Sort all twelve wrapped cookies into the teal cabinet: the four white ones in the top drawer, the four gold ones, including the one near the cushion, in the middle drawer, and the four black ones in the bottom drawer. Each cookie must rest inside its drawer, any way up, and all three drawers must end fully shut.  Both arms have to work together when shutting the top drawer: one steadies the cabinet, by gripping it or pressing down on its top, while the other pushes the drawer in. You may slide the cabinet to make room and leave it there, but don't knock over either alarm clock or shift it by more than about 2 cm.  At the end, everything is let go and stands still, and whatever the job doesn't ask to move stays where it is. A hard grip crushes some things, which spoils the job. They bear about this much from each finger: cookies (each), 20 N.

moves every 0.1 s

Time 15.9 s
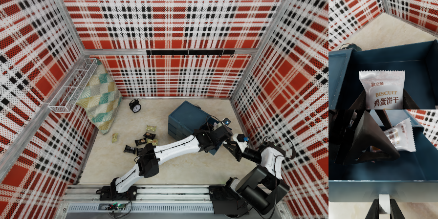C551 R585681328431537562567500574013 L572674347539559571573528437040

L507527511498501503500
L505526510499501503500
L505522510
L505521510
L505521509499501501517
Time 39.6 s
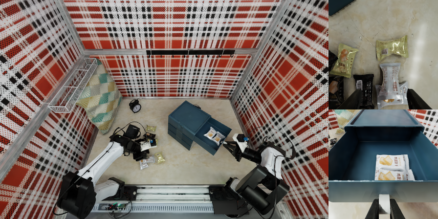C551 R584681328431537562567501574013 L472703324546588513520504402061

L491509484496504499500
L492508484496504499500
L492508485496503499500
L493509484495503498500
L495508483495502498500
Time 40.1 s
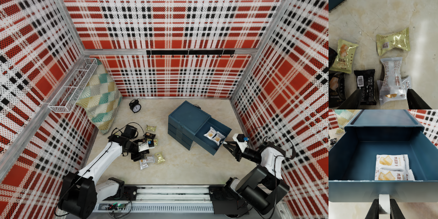C551 R584681328431537562567501574013 L469704325546588513518505402061

L498506484495502498500
L500505484495501498500
L500505484495501498500
L500505484495501498500
L500503487496501498500
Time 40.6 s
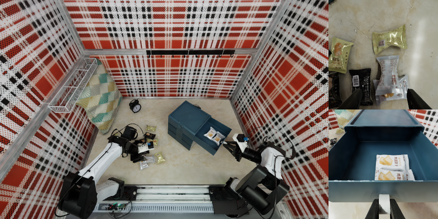C551 R584681328431537562567501574013 L469706322546588510517503401061

L500500492498500498500
L500499496
hold
hold
hold
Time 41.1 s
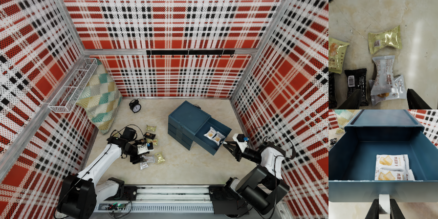C551 R584681328431537562567501574013 L469706321548587509516501401061

hold
L504515501500504500500
L509529501500509500500
L512537502500512501500
L511535505502510500500
L509530509505507499500
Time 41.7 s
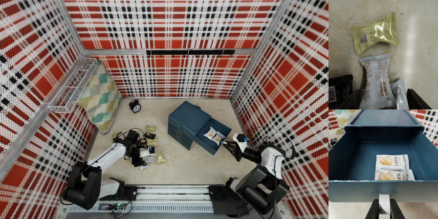C551 R584681328431537562567501574013 L470717318547589500509496400061

L507524510506504498500
L506519509505503498500
L506510509505502498500
L505504508504502499500
L504502507503502499495
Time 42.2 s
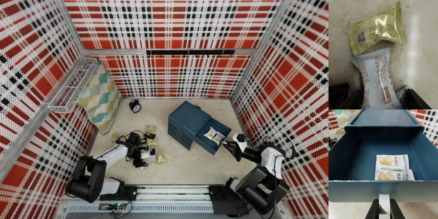C551 R584681328431537562567501574013 L471723320548588502507498400061

L503502505502501500495
L502502504502501500495
L502502504502501501495
L501502503502501501495
L500502502501501501495
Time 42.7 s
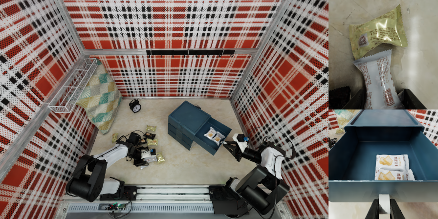C551 R584681328431537562567501574013 L472723320549587502506499400052

L499502502501500501495
L499502502501500501495
L499501502501500501495
L498501502501500501495
L498501501501500501495
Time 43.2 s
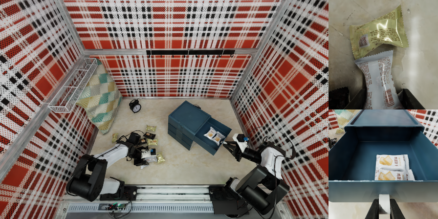C551 R584681328431537562567501574013 L472723320549587502506499400049

L499482501501500501508
L499464500
L505443500
L513430496
L512447489496500499500
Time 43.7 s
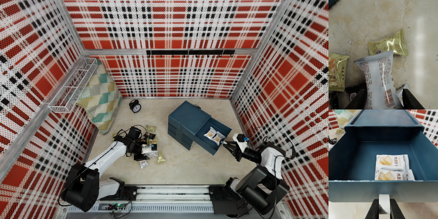C551 R584681328431537562567501574013 L475708324549587509503508400049

L506470484492498500500
L499490483491497501500
L498494486493497501500
L500492492495497499500
L501491494497498499500
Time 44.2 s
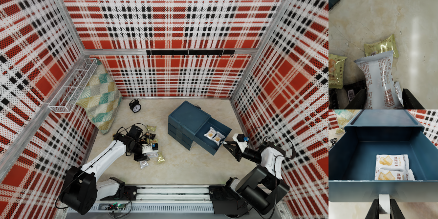C551 R584681328431537562567501574013 L475705321547588504504503400049

L502490496498498498500
L502490496498499498500
L502490497
L503492498
L503495498
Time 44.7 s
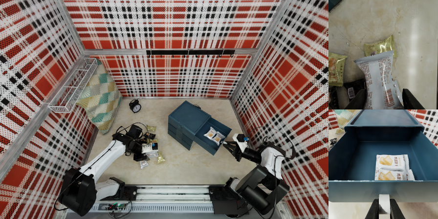C551 R584681328431537562567501574013 L475703320547588504506502400049

L502498498
L502499499
L502499500
hold
hold
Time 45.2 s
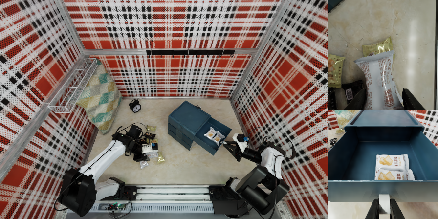C551 R584681328431537562567501574013 L475703320548588503506500400049

hold
hold
L516489502502496498500
L532478503503492497500
L547466505504487495500
L551461512506482495500
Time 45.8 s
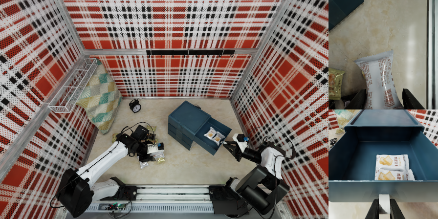C551 R584681328431537562567501574013 L486696317551586504506501400049

L551461516505478495500
L550462518505476495500
L550465520505474495500
L550466521505474495500
L551465522506474495500
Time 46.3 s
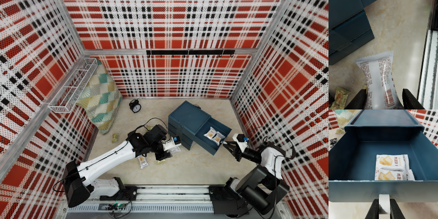C551 R584681328431537562567501574013 L506681317555582516522504403049

L552463523507474494500
L552463523507474494500
L550463522507475494500
L545469523507476495500
L538476523506478496500
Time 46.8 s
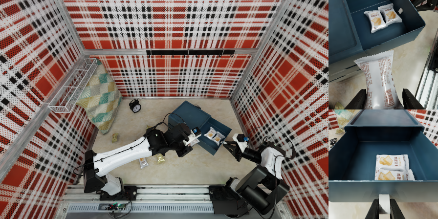C551 R584681328431537562567501574013 L530665319557576532542506409049

L520490520505482499500
L520496522505483499500
L525498524505484499500
L535494526506484497500
L539498529506484497500
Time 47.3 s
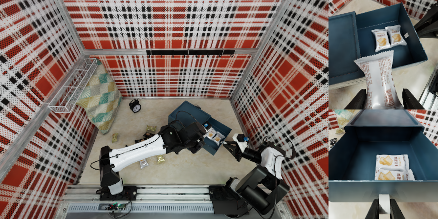C551 R584681328431537562567501574013 L545660325555572543556506418049

L537502531506483497500
L536504532507483497500
L535508533507483497500
L535510532507483497500
L533511532506483497500
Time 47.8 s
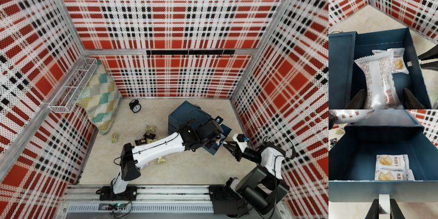C551 R584681328431537562567501574013 L561661333552567553568506427049

L521523528501486503500
L508533522496489508500
L497533516495492510500
L492535512495494511500
L490533513495495510500
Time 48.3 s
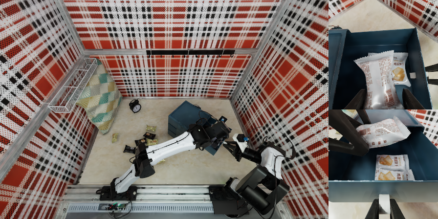C551 R584681328431537562567501574013 L566669336544573552572506431049

L492530514495495509500
L494526513497495507500
L495525512498496506500
L495523510499496505500
L496523511500496505500
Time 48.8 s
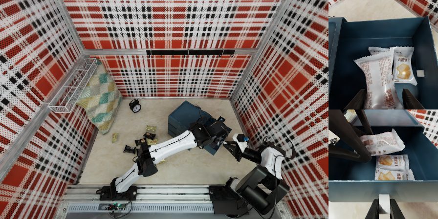C551 R584681328431537562567501574013 L565673337541577549572505431049

L495523512501496505500
L495526512501496505500
L495528513501496505500
L497521513502496502500
L499512514503496500514
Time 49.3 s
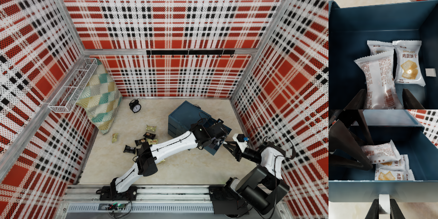C551 R584681328431537562567501574013 L565679338538579547573506432051

L498509512503497501508
L495507509503497502500
L495507508503498503500
L495507508503498503500
L494506508503498503500
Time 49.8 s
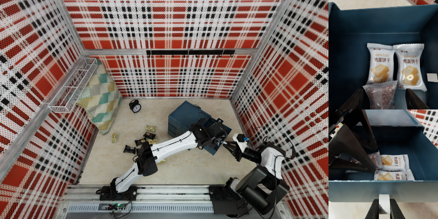C551 R584681328431537562567501574013 L566679339539579548573505432057

L494506507503498503500
L493506506502498504500
L494505504501498504500
L495503501501499503500
L497503499
